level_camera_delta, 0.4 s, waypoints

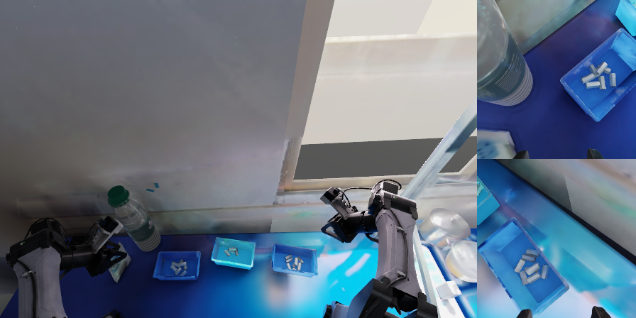R 269 678 365, -48 81 34, 74 16 65, 39. L -381 693 297, 47 77 44, 75 -9 -66, 39. Camera 892, -2 71 70, 100 2 0

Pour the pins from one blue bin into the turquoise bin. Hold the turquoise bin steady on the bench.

R485524494507473513499 L556522482512529491499
